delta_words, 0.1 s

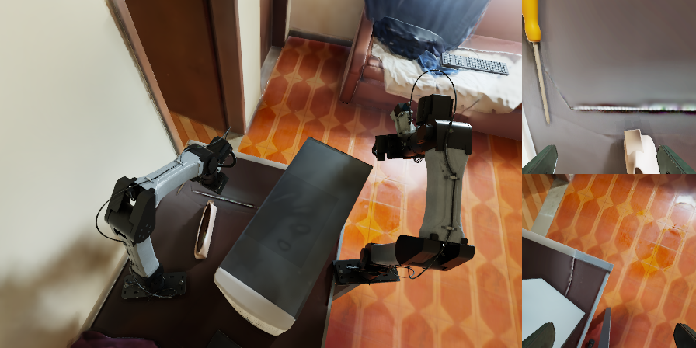R 379 660 485, -4 87 49, 100 1 7, 92. L -188 885 501, -15 96 25, 90 24 -37, 79. Camera 983, 0 85 52, 100 0 0

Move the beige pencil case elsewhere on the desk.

R right 0 L left 6 up 10 near 65 tipnear 1 ccw 9 tipright 3 open 1
